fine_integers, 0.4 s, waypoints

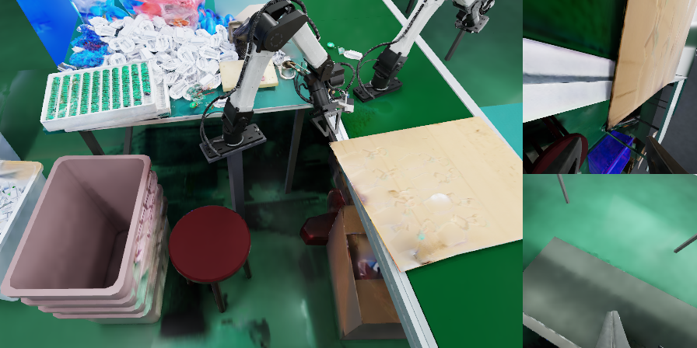R 50 -841 98, 6 -75 -66, -98 -15 9, 0. L -125 7 38, -78 3 -63, -63 1 78, 58. Camera -664 572 818, 51 -29 -81, -47 -88 2
5049,-84100,9846,18677,-15379,7614,0,-12466,666,3806,16819,-17166,-8331,5768

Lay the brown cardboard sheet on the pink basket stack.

8397,-86378,12917,17857,-15116,9280,0,-12465,644,3818,16815,-17167,-8324,5810
